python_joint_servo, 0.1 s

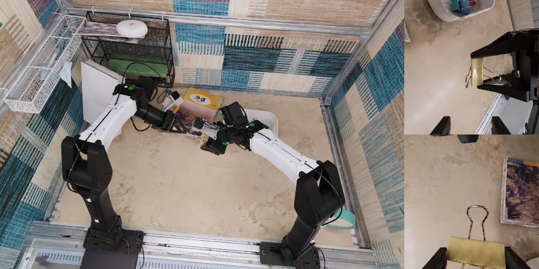R joints 35 103 81 -33 -22 -36, 344 11 162, 21 62 -75, 97 -23 8, 52. L joints -11 106 96 -68 51 9, 352 103 213, -4 -78 -63, -39 -57 72, 38. Camera -99 0 928, 52 3 -85, 8 -100 1
right.servo_j([0.611, 1.791, 1.418, -0.570, -0.387, -0.636])
right.gripper.move(0.052)
left.servo_j([-0.186, 1.857, 1.670, -1.191, 0.885, 0.153])
left.gripper.move(0.038)

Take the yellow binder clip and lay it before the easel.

right.servo_j([0.621, 1.728, 1.371, -0.519, -0.436, -0.655])
right.gripper.move(0.038)
left.servo_j([-0.198, 1.885, 1.699, -1.256, 0.925, 0.178])
